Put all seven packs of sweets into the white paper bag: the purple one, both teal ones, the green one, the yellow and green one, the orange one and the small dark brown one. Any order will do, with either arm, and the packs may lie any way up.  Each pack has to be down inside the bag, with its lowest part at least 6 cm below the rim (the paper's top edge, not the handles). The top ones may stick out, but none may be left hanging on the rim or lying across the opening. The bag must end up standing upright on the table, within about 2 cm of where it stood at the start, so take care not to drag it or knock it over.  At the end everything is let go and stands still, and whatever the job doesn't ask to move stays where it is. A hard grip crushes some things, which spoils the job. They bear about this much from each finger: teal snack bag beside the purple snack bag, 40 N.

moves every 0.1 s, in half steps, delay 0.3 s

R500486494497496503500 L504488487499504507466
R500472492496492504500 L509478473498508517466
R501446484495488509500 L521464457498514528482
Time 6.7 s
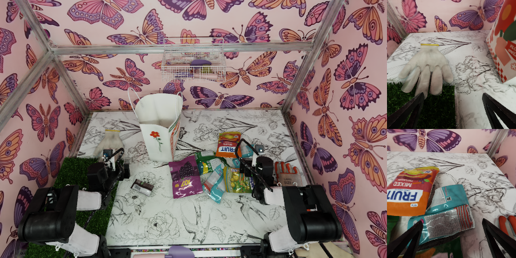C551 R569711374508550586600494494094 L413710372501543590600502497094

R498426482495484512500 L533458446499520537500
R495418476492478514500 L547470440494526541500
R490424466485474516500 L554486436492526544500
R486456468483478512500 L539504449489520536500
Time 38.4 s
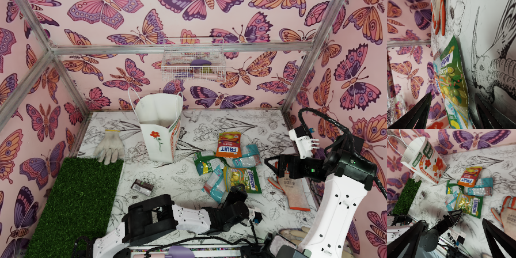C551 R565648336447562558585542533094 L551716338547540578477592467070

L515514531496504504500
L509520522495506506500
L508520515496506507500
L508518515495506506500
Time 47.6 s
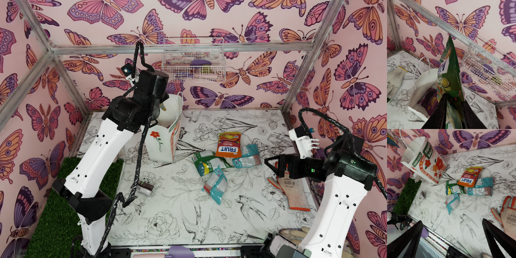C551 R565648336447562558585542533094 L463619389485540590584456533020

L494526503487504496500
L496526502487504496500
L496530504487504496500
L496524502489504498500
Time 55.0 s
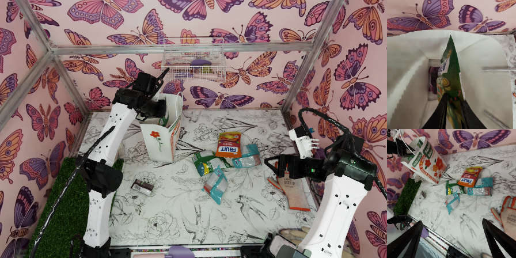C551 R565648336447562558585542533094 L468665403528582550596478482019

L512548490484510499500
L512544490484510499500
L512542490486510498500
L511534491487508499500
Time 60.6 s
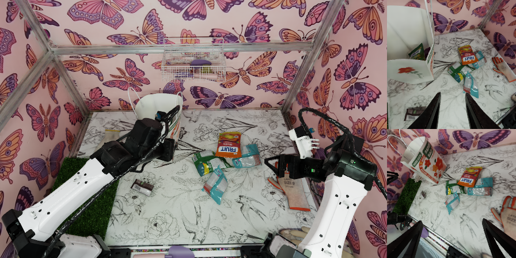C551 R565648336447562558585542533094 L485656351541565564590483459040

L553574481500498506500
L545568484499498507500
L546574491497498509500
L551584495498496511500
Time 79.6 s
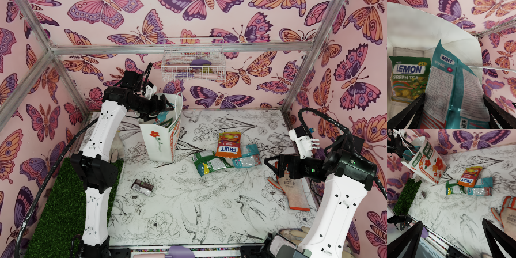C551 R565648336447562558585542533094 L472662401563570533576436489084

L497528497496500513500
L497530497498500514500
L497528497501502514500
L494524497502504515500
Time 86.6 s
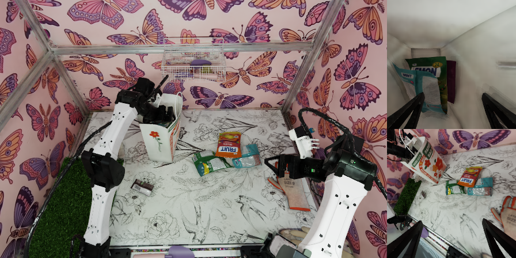C551 R565648336447562558585542533094 L471675401546583531589458481093

L507460496495492473500
L508460494495496473500
L508458494499498475500
L507456493501500476500
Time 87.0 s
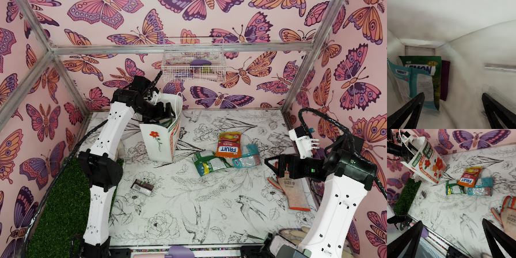C551 R565648336447562558585542533094 L472670401554578531584447488093

L503448491502500477500
L500440492503498479500
L495436490502494480500
L494428489502488480500
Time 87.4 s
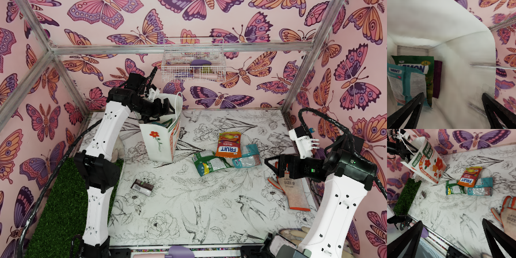C551 R565648336447562558585542533094 L473664400561573533579440487093

L494426486502484480500
L494428486501480482500
L491430486501472484500
L490438490500466489500
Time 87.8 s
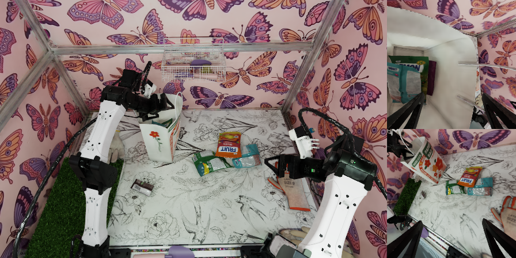C551 R565648336447562558585542533094 L472653398564567538575434491093

L484448488498460496500
L477450487501458499500
L469460469499452504500
L457466458497448509500
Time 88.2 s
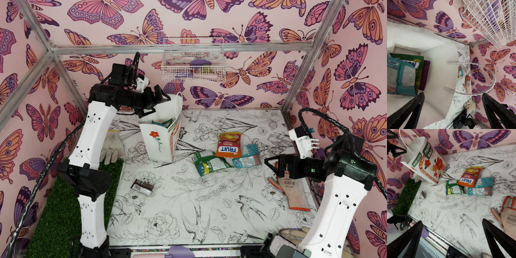C551 R565648336447562558585542533094 L469640394561563549572430500093

L465480473499458507500
L465500467495458512500
L465526459486456515500
L470538464484462515500
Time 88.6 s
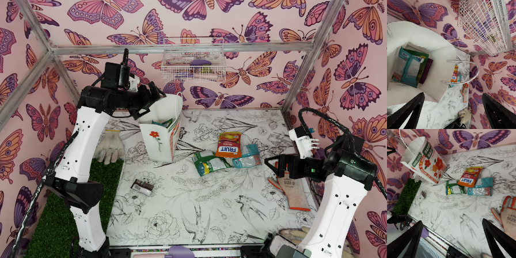C551 R565648336447562558585542533094 L465632386549563560572432512093

L470546456484464518500
L466556449482462519500
L467566445481464521500
L468570446481464521500
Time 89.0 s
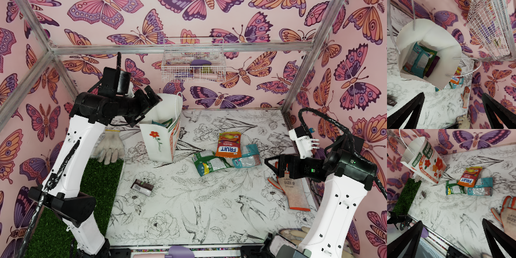C551 R565648336447562558585542533094 L463634377536569563574438526093

L467576450482464522500
L464586450480462522500
L466594455478462523500
L465596459480464525500
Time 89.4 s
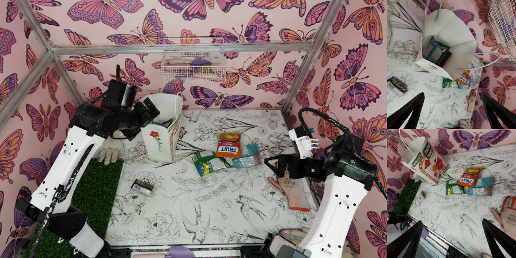C551 R565648336447562558585542533094 L460642366522576561574446540093

L465598459480464525500
L468578470485470522500
L469576471487472520500
L469580471488472522500
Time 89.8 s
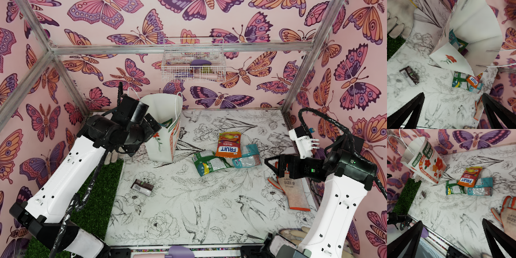C551 R565648336447562558585542533094 L458653359509583556573456553093

L468596464484470523500
L474576475487474520500
L474578478488474522500
L471584478488472524500
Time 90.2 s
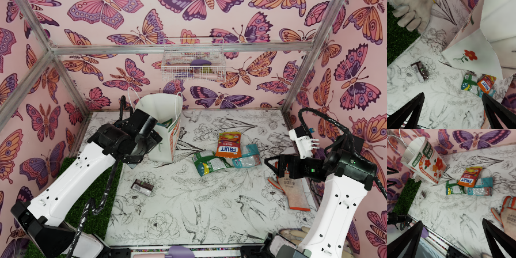C551 R565648336447562558585542533094 L456663353498587550570466563093

L468606470483472528500
L472586477487476523500
L471588481487476526500
L470594483485474527500
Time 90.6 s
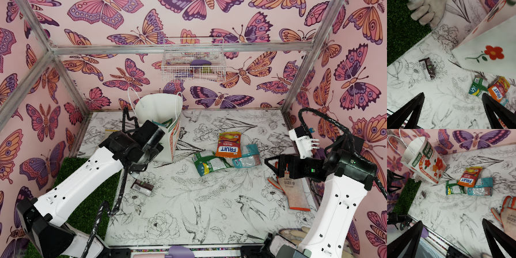C551 R565648336447562558585542533094 L454673349488589544565473571093

L465612479483472530500
L468594481485478527500
L465588484487478529500
L466580487488480527500
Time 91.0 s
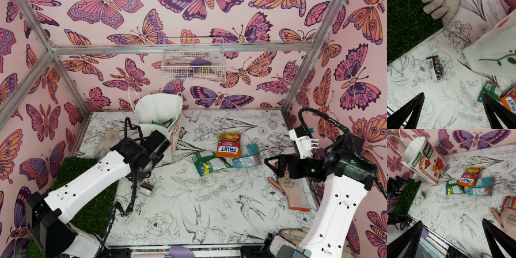C551 R565648336447562558585542533094 L452686346478590536559483579093

L464584486487480529500
L461580483487482529500
L465558484490486526500
L464550486491488524500
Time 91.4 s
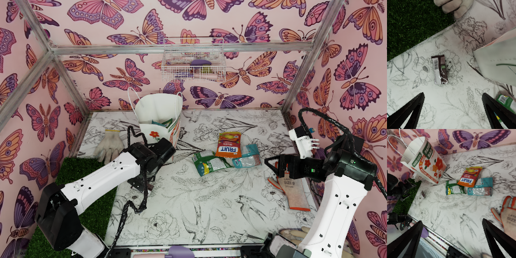C551 R565648336447562558585542533094 L451695345470590531553488584093

L464546486491488524500
L463550484488490524500
L461550483488490524500
L461546483488492524500
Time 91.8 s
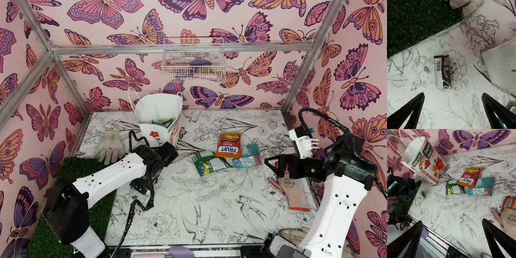C551 R565648336447562558585542533094 L451699345467590529549490587093

L463544482488492524500
L461544483487492526500
L460542482488492524500
L461536480488494524500
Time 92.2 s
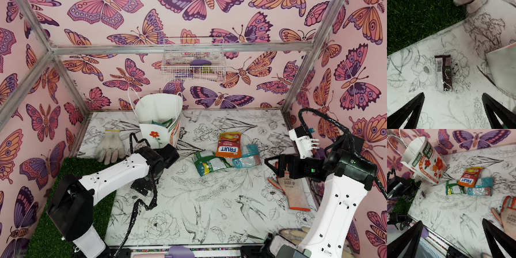C551 R565648336447562558585542533094 L451702345465590527547492588093

L461530480490496523500
L463526482490496523500
L461526480490496523500
L461526480490496523500
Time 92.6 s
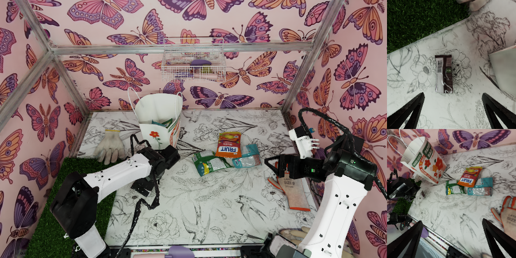C551 R565648336447562558585542533094 L450704345464590526546492589093

L461528480490496523500
L465522481489498520500
L475512485492498514500
L486500492496498507500
L491498495
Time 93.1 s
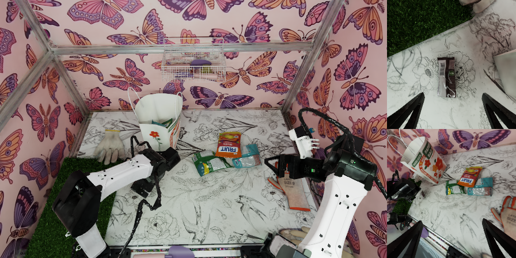C551 R565648336447562558585542533094 L447707344458588523545498589093

L494500497
hold
hold
hold
